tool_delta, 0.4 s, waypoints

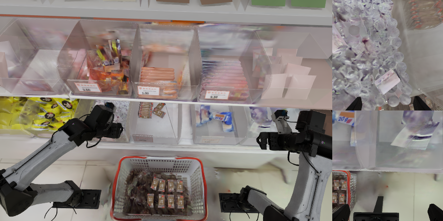R 443 655 295, 1 89 45, 100 -1 0, 95. L -222 743 388, 22 84 50, 97 -13 -21, 63. Camera 838, 2 83 55, 100 -2 0

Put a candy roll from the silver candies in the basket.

R500500500 L496499507501500496499
